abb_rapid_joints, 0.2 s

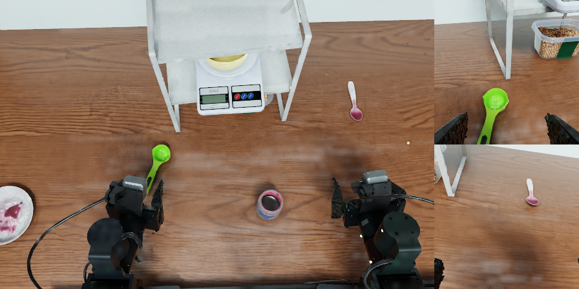R joints 4 15 2 -8 1 -9, 243 -240 132, 93 2 -37, 8 -99 15, 89. L joints -3 14 4 -9 9 3, 241 210 152, 93 -19 -32, -20 -98 0, 53. Camera 33 40 911, 36 3 -93, -1 -100 -3
T_ROB_R: MoveAbsJ [3.8,15.3,1.9,-8.2,0.7,-9.3], vmax, fine, tool0;
T_ROB_R: g_MoveTo 89.4;
T_ROB_L: MoveAbsJ [-3.3,14.4,4.4,-9.1,9.1,2.8], vmax, fine, tool0;
T_ROB_L: g_MoveTo 53.2;

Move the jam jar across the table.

T_ROB_R: MoveAbsJ [-2.5,33.0,11.9,-15.9,-16.7,-31.9], vmax, fine, tool0;
T_ROB_L: MoveAbsJ [-1.5,40.4,21.3,-20.0,7.9,11.5], vmax, fine, tool0;
T_ROB_L: g_MoveTo 52.4;
